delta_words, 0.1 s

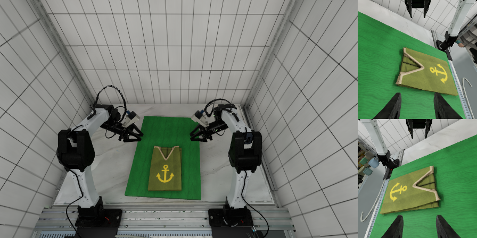R 67 680 437, -90 38 -20, 0 47 88, 43. L -200 683 438, 90 38 -20, -1 -46 -89, 44. Camera 886, 0 78 63, 100 0 0

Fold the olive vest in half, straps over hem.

done
